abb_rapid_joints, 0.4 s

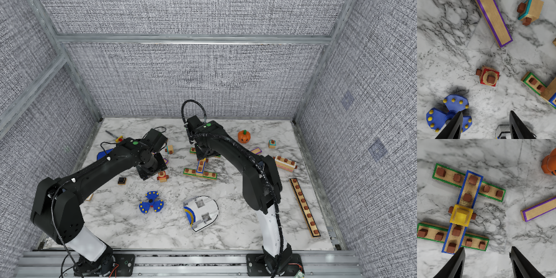R joints 36 120 111 -66 19 24, 405 -75 130, 37 -13 -92, 14 -97 20, 53. L joints -29 93 76 -57 -8 -57, 317 151 127, 29 -1 -96, 46 -88 15, 53. Camera -128 -60 869, 64 -1 -77, 0 -100 1
T_ROB_R: MoveAbsJ [36.4,119.9,110.6,-66.3,19.2,24.0], vmax, fine, tool0;
T_ROB_R: g_MoveTo 53.3;
T_ROB_L: MoveAbsJ [-28.9,93.4,75.7,-56.9,-7.6,-57.1], vmax, fine, tool0;
T_ROB_L: g_MoveTo 53.4;

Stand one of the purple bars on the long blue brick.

T_ROB_R: MoveAbsJ [30.4,121.2,122.6,-79.5,17.1,-4.3], vmax, fine, tool0;
T_ROB_R: g_MoveTo 53.5;
T_ROB_L: MoveAbsJ [-42.5,92.2,68.7,-39.2,-23.7,-50.1], vmax, fine, tool0;
T_ROB_L: g_MoveTo 53.9;
